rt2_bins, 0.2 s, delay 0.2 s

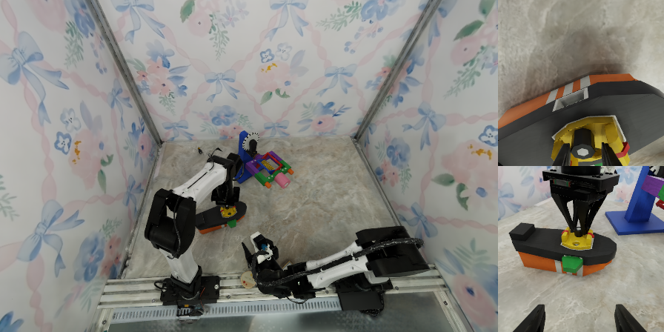R 118 88 128, 85 46 -26, 48 -88 0, 55. L 275 178 105, -3 1 -100, -10 -100 0, 24. Camera -123 113 859, 62 -3 -78, -5 -100 1

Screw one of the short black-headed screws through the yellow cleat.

0 128 128 128 128 128 128 101 128 127 128 128 128 128 188
